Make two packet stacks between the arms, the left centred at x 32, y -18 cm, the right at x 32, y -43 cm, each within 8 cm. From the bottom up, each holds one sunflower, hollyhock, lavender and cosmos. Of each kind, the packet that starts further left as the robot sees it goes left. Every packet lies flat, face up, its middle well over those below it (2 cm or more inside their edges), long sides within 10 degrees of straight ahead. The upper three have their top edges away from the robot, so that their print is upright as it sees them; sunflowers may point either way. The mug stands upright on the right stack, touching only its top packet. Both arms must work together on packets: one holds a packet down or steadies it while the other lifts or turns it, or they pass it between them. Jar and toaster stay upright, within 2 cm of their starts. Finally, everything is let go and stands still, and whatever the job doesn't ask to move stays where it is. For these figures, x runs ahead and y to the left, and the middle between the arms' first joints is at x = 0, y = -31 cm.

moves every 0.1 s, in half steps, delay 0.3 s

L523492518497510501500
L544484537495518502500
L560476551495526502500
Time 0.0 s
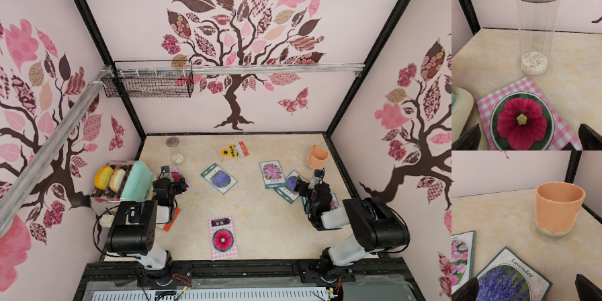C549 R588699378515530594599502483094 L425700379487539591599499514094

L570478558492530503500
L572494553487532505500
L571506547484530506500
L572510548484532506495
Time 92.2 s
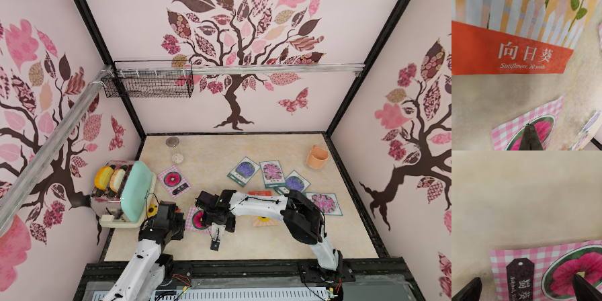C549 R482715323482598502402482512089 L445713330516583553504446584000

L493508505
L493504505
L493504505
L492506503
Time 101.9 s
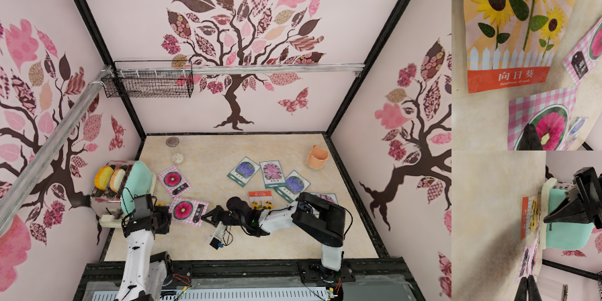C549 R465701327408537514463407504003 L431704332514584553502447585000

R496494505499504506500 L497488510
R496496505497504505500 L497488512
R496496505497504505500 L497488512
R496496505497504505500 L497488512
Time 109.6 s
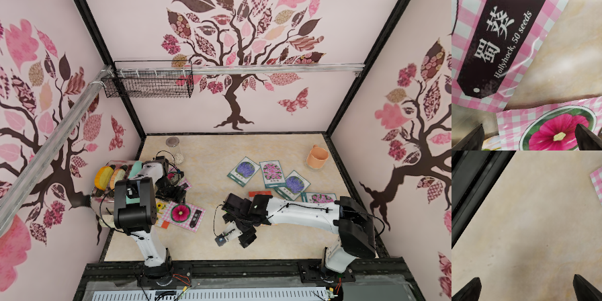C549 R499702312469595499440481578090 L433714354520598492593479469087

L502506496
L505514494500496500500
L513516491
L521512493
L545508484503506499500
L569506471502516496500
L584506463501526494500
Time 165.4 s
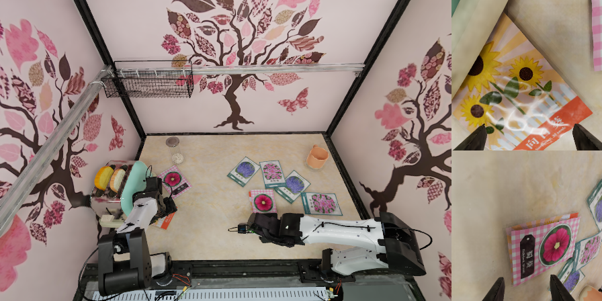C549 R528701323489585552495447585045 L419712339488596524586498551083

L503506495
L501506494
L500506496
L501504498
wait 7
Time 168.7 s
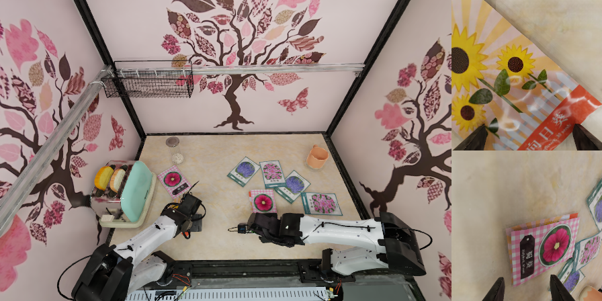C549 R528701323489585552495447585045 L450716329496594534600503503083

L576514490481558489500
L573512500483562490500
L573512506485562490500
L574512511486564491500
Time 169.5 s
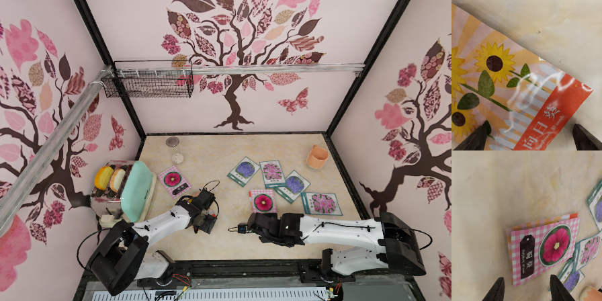C549 R528701323489585552495447585045 L467716333508596527590505456083

L484504488500490500500
L492504489497496501500
L494504490
L494502490
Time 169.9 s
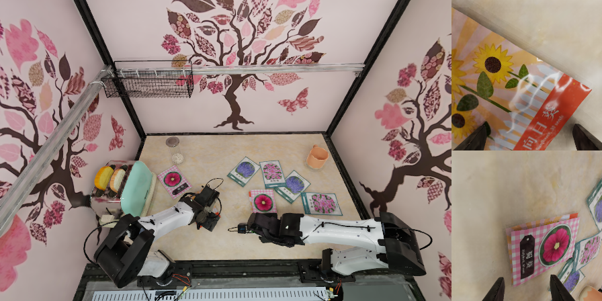C549 R528701323489585552495447585045 L470716336511596527586505450083

L494494490
L494484490
L495476493
L495468493
L496468505496498500500
L497468516496498500500
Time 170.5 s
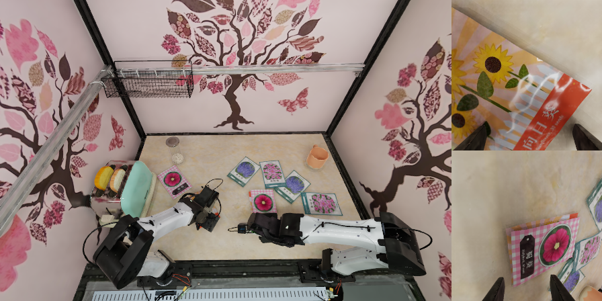C549 R528701323488585552495447585045 L469716335510596526586505450083

L489472537487500500500
L482480547479502503500
L483488541477506502500
L486492529478510500500
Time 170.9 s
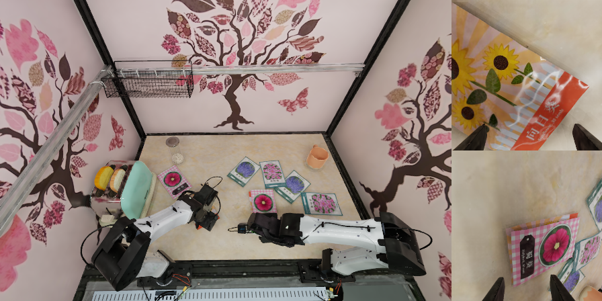C549 R528701323488585552495447585045 L468713336508597524587505451083

L490494517480510499500
L491494518480510499500
L495494515485508499500
L497492512487508498500
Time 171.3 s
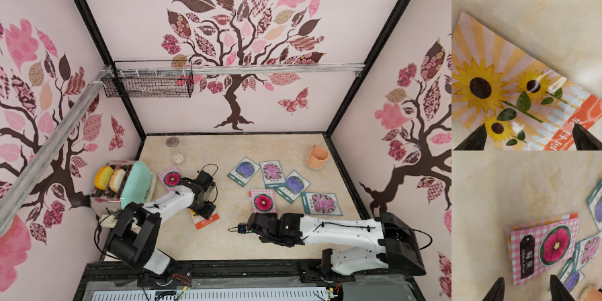C549 R528701323488585552495447585045 L464712344505599515588503452083

L497496505490506497500
L497502505492504498500
L500504504493504497500
L503504504495504497500
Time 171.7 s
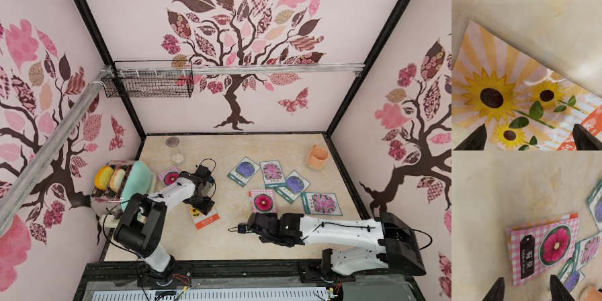C549 R528701323488585552495447585045 L463713347504599509587501450083

L505502504
L506498505
L505496507
L506494505
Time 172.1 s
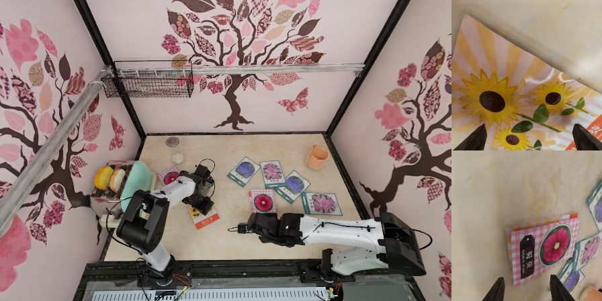C549 R528701323488585552495447585045 L462715347504600506586500449083

L506494505
L506494505
L506494505
L506494505
L506494505
L505494504
L503496504
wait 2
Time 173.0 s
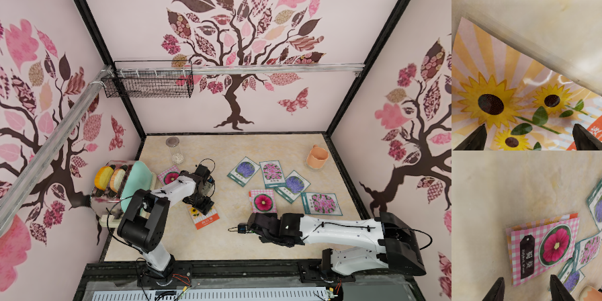C549 R528701323488585552495447585045 L462715348505600506586499449083

hold
L501508498501500498500
L502516496504502497500
L502524496
L499528493
L508520497500510500500
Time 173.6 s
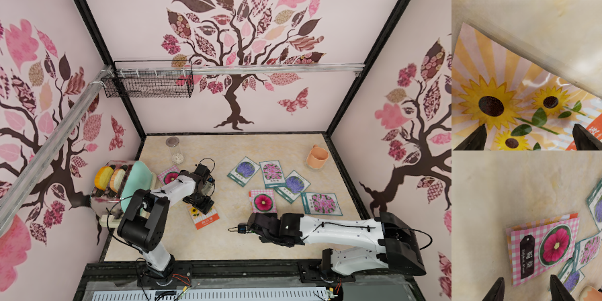C549 R528701323488585552495447585045 L463715348506600506586498448083

L519514498500520500500
L533512500498534499500
L545512504498544499500
L555512502498552499500
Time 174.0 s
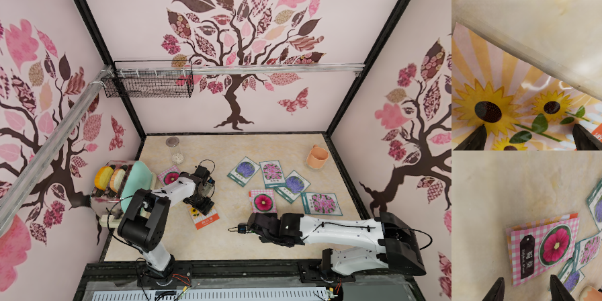C549 R528701323488585552495447585045 L463717348506600507585498447083

L559512497496554498500
L558512495496554498500
L556512494496554498500
L547512489496548500500
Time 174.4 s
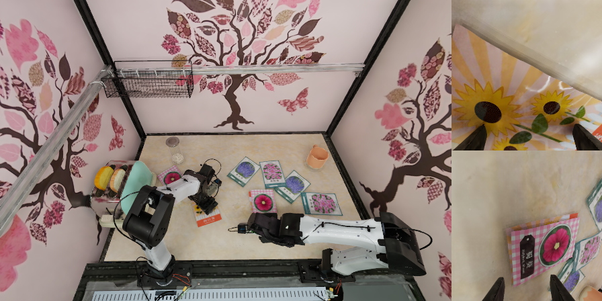C549 R528701323488585552495447585045 L468717350507600507573499432083

L539512488494544499500
L525510485494530499500
L514508485494518499500
L508504484494510499500
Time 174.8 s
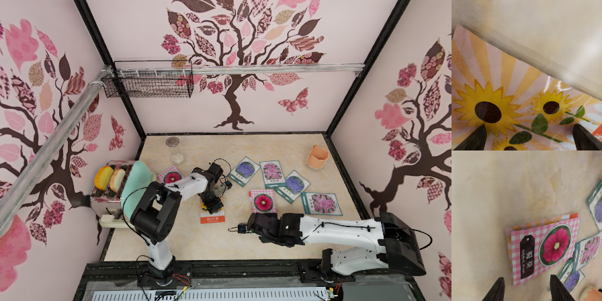C549 R528701323488585552495447585045 L476717352509599506555500416083

L506500483494508499500
L506480483493506501500
L505460485495504502500
L506452487
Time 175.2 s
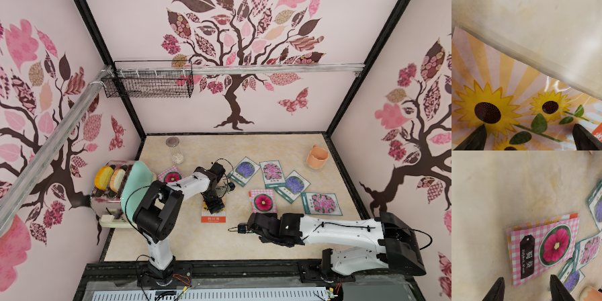C549 R528701323488585552495447585045 L478717352510599505548499412083

L504450487
L500464482
L499472484
L502480487
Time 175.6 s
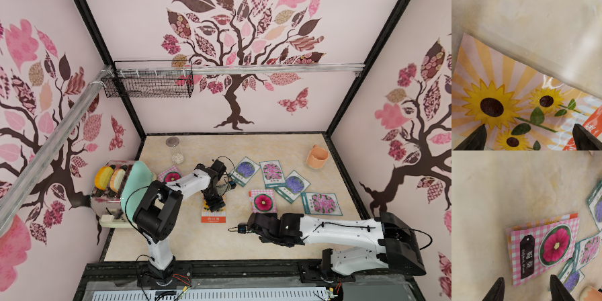C549 R528701323488585552495447585045 L479713352509600503547498412083

L503482490
L505482494
L505482494
L505482494
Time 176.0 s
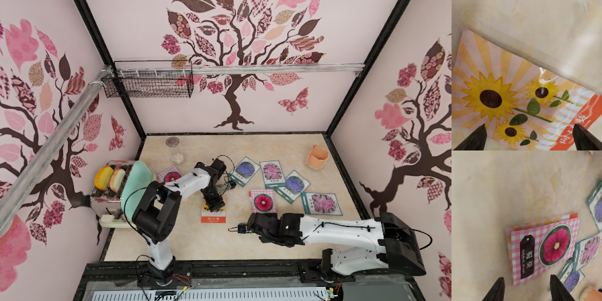C549 R528701323488585552495447585045 L478711351508600501547497412083

L505482494
L505482494
L505482494
L505482494
L504484495
L504490497
hold
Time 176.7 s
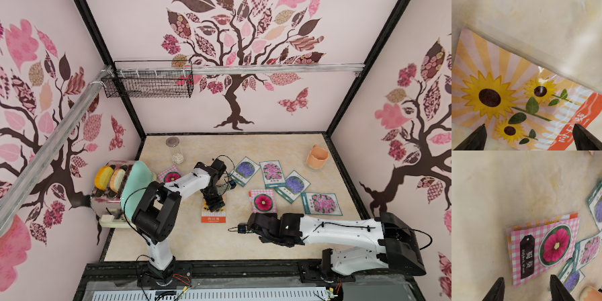C549 R528701323488585552495447585045 L479710350508600501546497411083

hold
hold
hold
R484490524490506511494 L489494510504488495500
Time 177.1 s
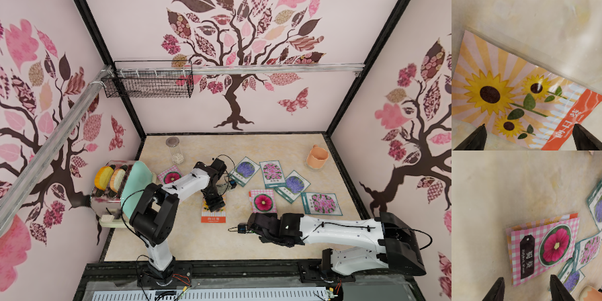C549 R528701323488585552495447585045 L479709350509600502546498411083

R470480548483510521494 L474486517509476495500
R462474555482510524500 L472484517510472494500
R444472562480508528493 L462488519512466493500
R436480560476506531494 L457494519512462494500
R443486555478506527500 L460500519511464496500
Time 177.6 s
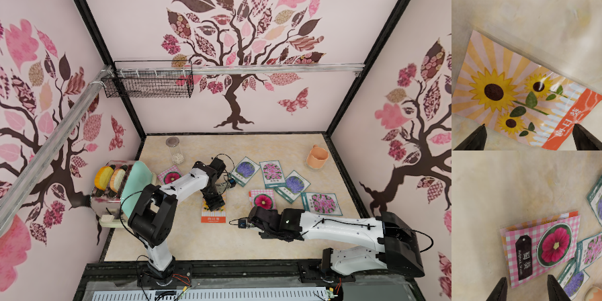C549 R527700327487587549501451587040 L478707351511599505549499413083

R441486558476506531492 L459500525513462495500
R436486560475506533494 L456500528513460495500
R439488557478506532495 L457500526512462497500
R439490562478506532492 L455500529514462498500
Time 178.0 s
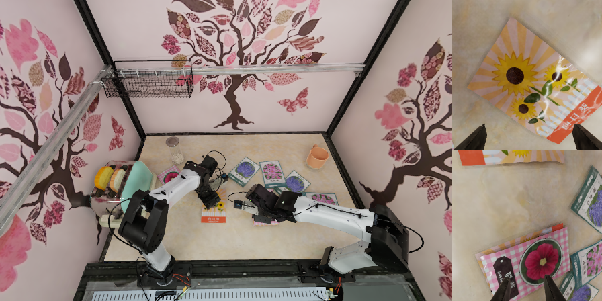C549 R521697337480589541514461591032 L473704353513598511562501422083

R437492561475508534494 L454500531515460496500
R441490558478508532500 L456502528514462498500
R438492564476510535492 L452502530515460496500
R437494563474510536494 L452502530517460497500
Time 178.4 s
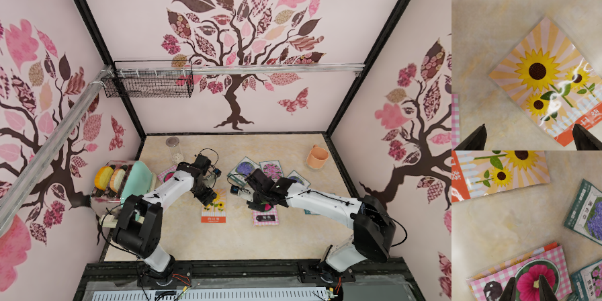C549 R514696347470590533523474594022 L467702356514597519574502433083

R442494561475510533495 L453504528515462496500
R440496564475512534494 L452502530517460497500
R438498564474512536495 L450502534518458495500
R443498559475510533500 L454502531517462497500
